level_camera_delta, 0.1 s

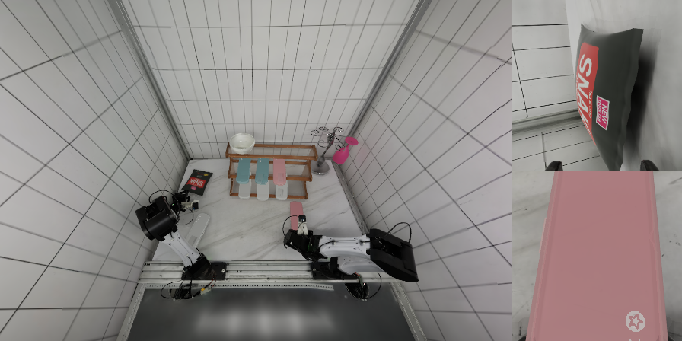R 228 869 310, 5 71 70, 100 -3 -5, 73. L -418 828 516, 22 35 91, -7 94 -35, 46. Camera 889, 0 76 65, 100 0 0

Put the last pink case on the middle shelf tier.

R497436510505501502477 L500500500500500500501
